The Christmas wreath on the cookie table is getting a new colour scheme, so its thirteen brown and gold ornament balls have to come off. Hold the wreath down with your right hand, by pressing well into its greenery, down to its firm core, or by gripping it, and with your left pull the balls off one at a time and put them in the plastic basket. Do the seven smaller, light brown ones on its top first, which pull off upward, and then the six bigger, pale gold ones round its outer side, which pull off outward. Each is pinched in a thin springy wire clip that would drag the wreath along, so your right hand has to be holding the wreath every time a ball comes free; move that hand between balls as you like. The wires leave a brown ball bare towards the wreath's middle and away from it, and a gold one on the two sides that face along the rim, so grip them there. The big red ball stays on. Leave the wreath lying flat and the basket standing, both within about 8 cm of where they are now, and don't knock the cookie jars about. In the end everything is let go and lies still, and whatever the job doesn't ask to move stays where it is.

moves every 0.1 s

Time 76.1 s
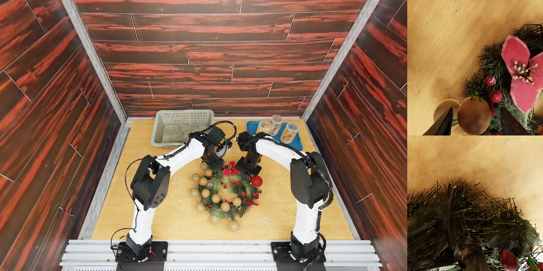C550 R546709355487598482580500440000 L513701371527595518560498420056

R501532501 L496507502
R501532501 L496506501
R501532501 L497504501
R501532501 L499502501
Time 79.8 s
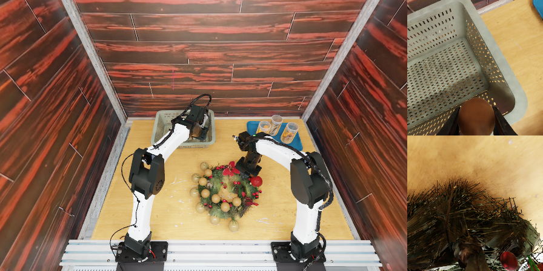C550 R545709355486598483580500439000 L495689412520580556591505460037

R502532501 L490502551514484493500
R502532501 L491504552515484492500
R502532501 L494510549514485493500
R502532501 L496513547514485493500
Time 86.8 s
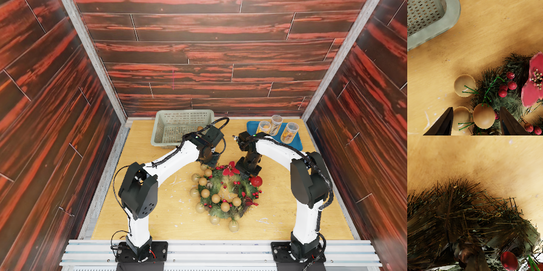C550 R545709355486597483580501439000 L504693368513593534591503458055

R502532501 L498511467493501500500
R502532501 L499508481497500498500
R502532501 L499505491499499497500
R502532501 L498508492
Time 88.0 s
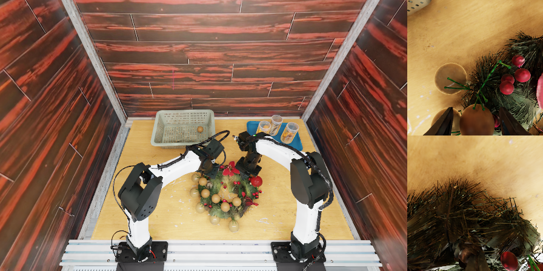C550 R545709355486597483580501439000 L504704364513594532590502457055

R502532501 L497503492
R502532501 L497501492
R502532501 L497501492497500500500
R502532501 L496501491497500500500
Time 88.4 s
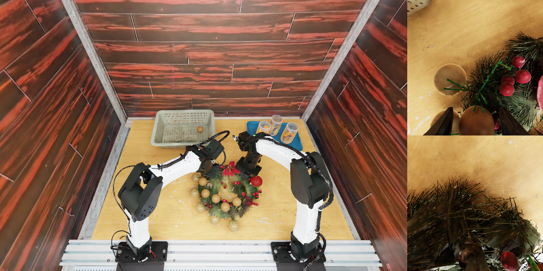C550 R545709355486597483580501439000 L505704364513594532590502457055

R502532501 L496501491497500500500
R502532501 L496501492
R502532501 L498498495
R502532501 L498496496
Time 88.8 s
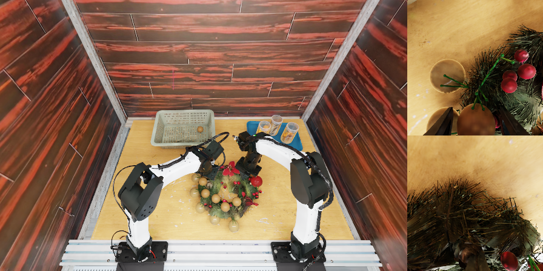C550 R545709355486597483580501439000 L504706362513595530590501457055

R502532501 L498495497
R502532501 L499495498
R502532501 L499497499
R502532501
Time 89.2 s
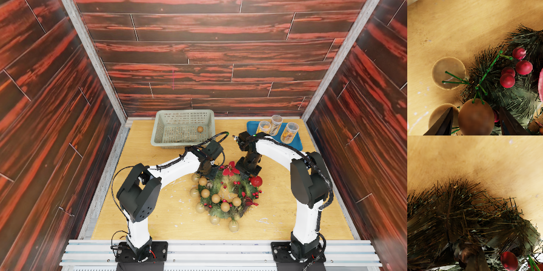C550 R545709355486597483580501439000 L504705362514595530590501457055

R502532501
R502532501
R502532501 L500500500500500500495
R502532501 L500500501500500500495
R502532501 L500500500500500500490
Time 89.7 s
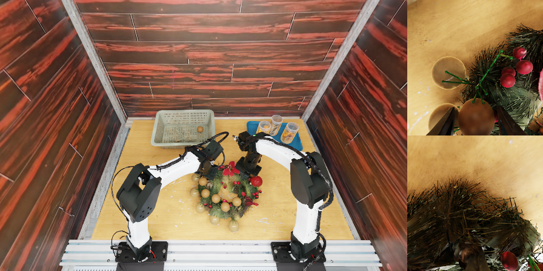C550 R545709355486597483580501439000 L504705362513595530590501457050

R502532501 L500500501500500500490
R502532501 L500500500500500500490
R502532501 L500500500500500500490
R502532501 L501500500500500500490
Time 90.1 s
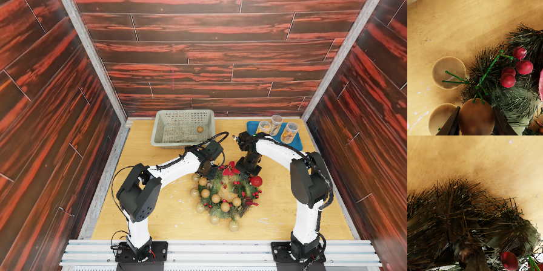C550 R545709355486597483580501439000 L504705362513595530590501457038

R502532501 L501500500500500500490
R502532501 L500500501500500500495
R502532501 L500500501500500500495
R502532501 L500491500500500500495
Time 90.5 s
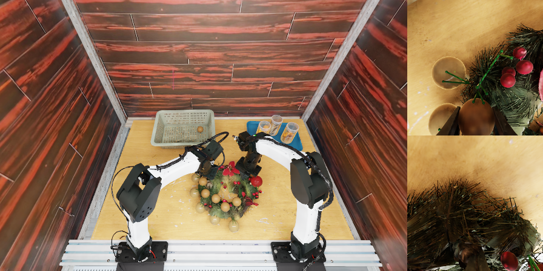C550 R545709355486597483580501439000 L504705362513595530590501457037

R502532501 L501482500500500500505
R502532501 L500467502
R503532501499500497500 L500453505502499500500
R503532501499500497500 L495444521506498499500
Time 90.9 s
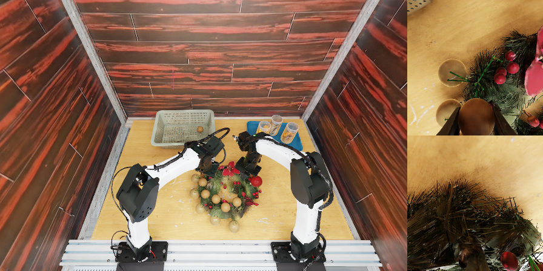C550 R545709355485597482579501439000 L504697362514595529590500457037

R504532501499500497500 L489444532509497500500
R504532501499500497500 L480462540509496502500
R504532501499500497500 L476480544509496504500
R504532501499499497500 L477496544508496505500
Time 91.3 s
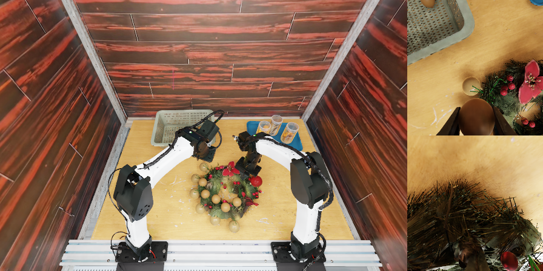C550 R545709355485597482579501439000 L500682374515591539593501462037

R504532501499499497500 L485504535505498505500
R504532501499500497500 L489506539507498504500
R504532501499500497500 L489505545509498503500
R504532501499500497500 L487502553511497503500
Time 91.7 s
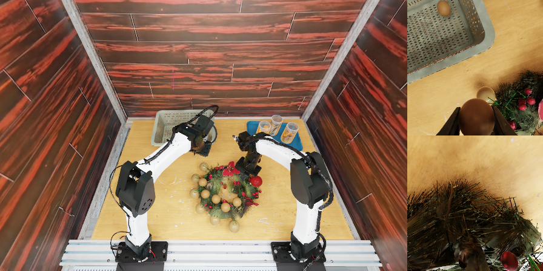C550 R545709355485597482579501439000 L495683383511589543594505465037

R504532501499499497500 L490501547510498502500
R504532501499499497500 L490501547511498502500
R504532501499499497500 L490501548512498502500
R504532501499500497500 L488501555513496502500
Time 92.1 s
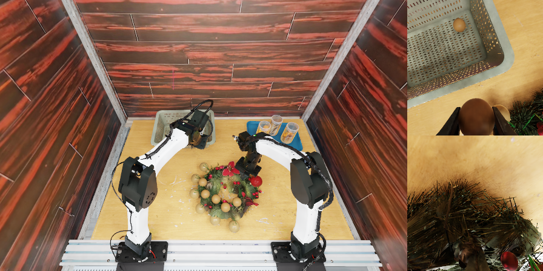C550 R545709355485597482579501439000 L491683394509586550595509469037

R504532501499500497500 L490501548511497502500
R504532501499500497500 L490502548511497502500
R504532501499499497500 L490503549512497502500
R504532501499499497500 L487503556513496502500
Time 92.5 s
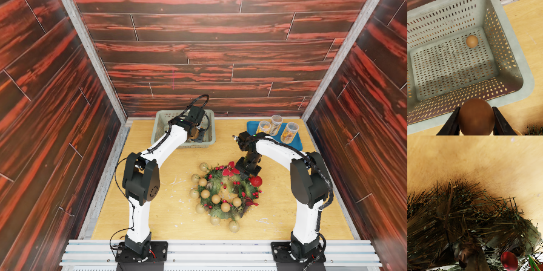C550 R545709355485597482579501439000 L488684405507582557596511473037

R504532501499499497500 L489504548511496502500
R504532501499500497500 L489508548511496502500
R504532501499500497500 L491511548512497502500
R504532501499500497500 L490515553513497502500
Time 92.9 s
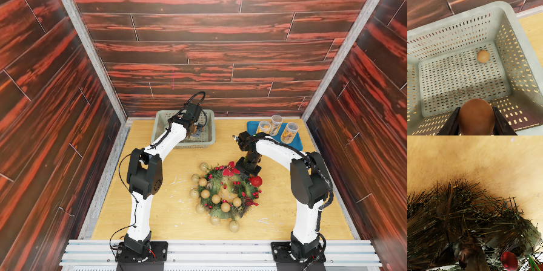C550 R545709355485597482579501439000 L484686417504577564596514477037

R504532501499499497500 L491514546511497502500
R504532501499499497500 L493518544511497502500
R504532501499499497500 L495521543511497501500
R504532501499500497500 L496526546512496501500
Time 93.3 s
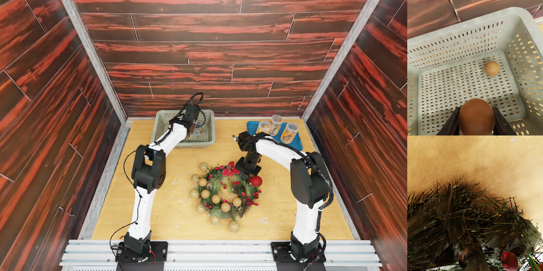C550 R545709355485597482579501439000 L483693426502573568597516481037

R504532501499500497500 L496523539510497501500
R504532501499500497500 L496526537509497501500
R504532501499499497500 L497526537509498501500
R504532501499499497500 L497526539509498501500
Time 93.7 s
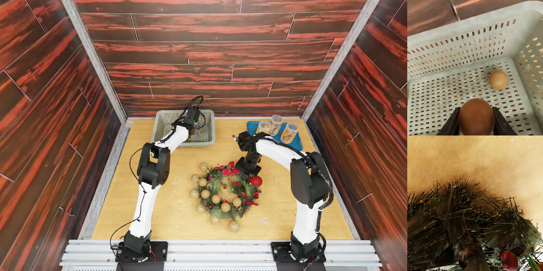C550 R545709355485597482579501439000 L482702434500570571597517483037

R504532501499499497500 L496524533507498501500
R504532501499500497500 L496523528506498501500
R504532501499500497500 L496519526505498501500
R504532501499500497500 L497516525505499501500
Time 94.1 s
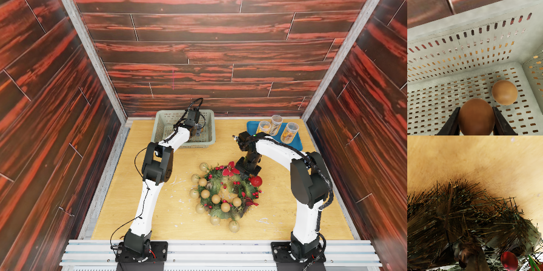C550 R545709355485597482579501439000 L482708440500569573597517484037

R504532501499499497500 L496516523505499501500
R504532501499499497500 L495516518504499501500
R504532501499499497500 L495516516503499501500
R504532501499500497500 L496514516503499501500
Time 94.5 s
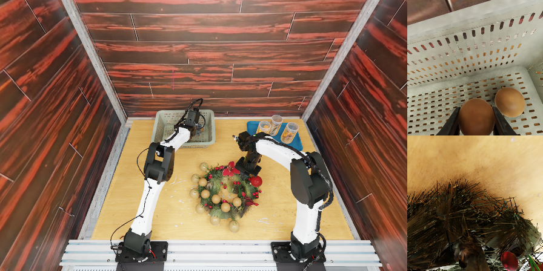C550 R545709355485597482579501439000 L482711443499568573597517485037

R504532501499500497500 L497514516503499501500
R504532501499500497500 L497515515503500501500
R504532501499499497500 L496518514
R504532501499499497500 L495516512
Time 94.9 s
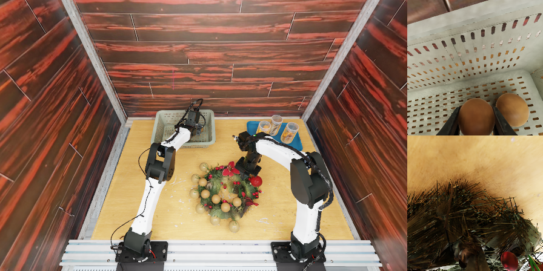C550 R545709355485597482579501439000 L482713445499568574597517485037

R504532501499499497500 L496513511
R504532501499500497500 L497510510
R504532501499500497500 L498508510503500501500
R504532501499500497500 L498508510
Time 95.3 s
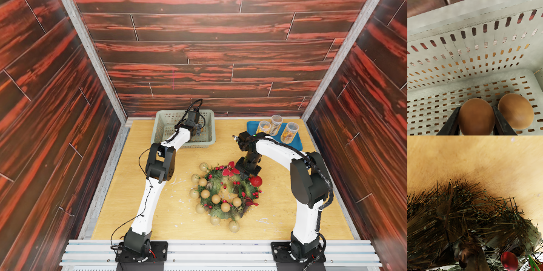C550 R545709355485597482579501439000 L482714445499568574597518485037

R504532501499499497500 L498508510
R504532501499499497500 L497509507
R504532501499499497500 L497506504
R504532501499500497500 L498501503
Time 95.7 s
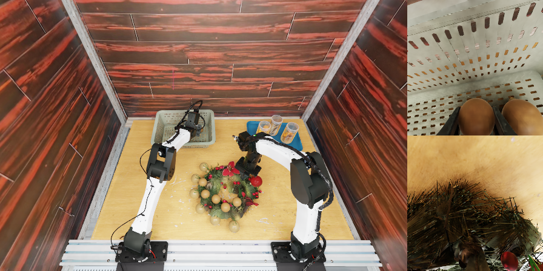C550 R545709355485597482579501439000 L481717447499567575597518485037

R504532501499500497500 L499498502
R504532501499500497500 L500497501
R504532501499499497500
R504532501499499497500
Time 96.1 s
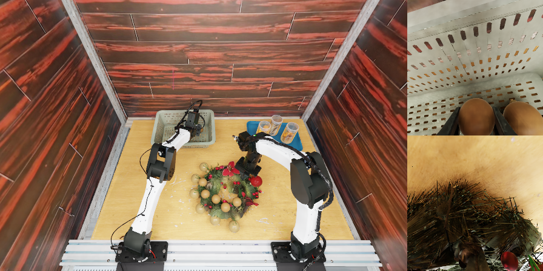C550 R545709355485597482579501439000 L481716448499566575597519485037

R504532501499499497500
R504532501499500497500 L500500499500500500514
R504532501499500497500 L501500499500500500511
R504532501499500497500 L501500499500500500506
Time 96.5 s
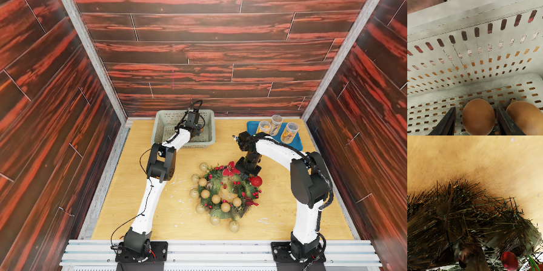C550 R545709355485597482579501439000 L481716448498566575597519486049

R504532501499499497500
R504532501499499497500
R504532501499499497500
R504532501499500497500 L501492494
R504532501499500497500 L501484488
R504532501499500497500 L500470481
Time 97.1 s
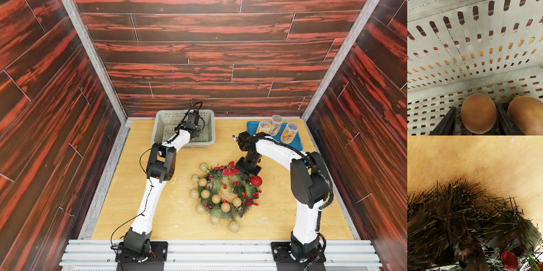C550 R545709355485597482579501439000 L480719446498568574597520485048

R504532501499499497500 L501449477
R504532501499499497500 L502428471501500498508
R504532501499499497500 L505419465499500497508
R504532501499500497500 L506425454495499497505
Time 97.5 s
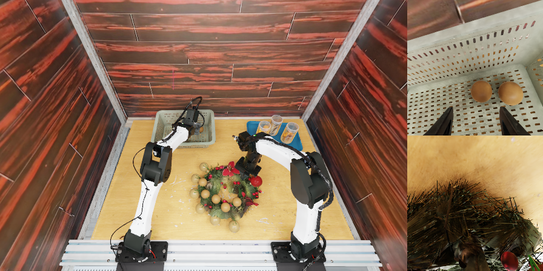C550 R545709355485597482579501439000 L481702438498567574597519485055

R504532501499500497500 L506438443491499497500
R504532501499500497500 L506462438488499498500
R504532501499499497500 L505480438487498499500
R504532501499499497500 L505490441487498499500
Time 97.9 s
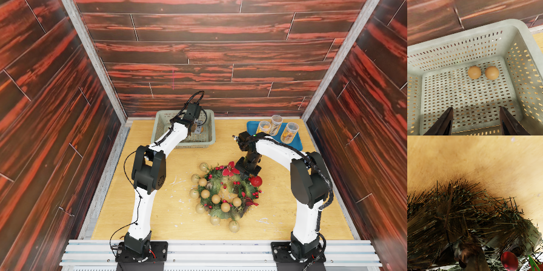C550 R545709355485597482579501439000 L484688423500572569597515484055

R504532501499499497500 L501494457490498499500
R504532501499500496500 L501493458491498499500
R504532501499500496500 L502491455492498498500
R504532501499499497500 L504490447491498498500
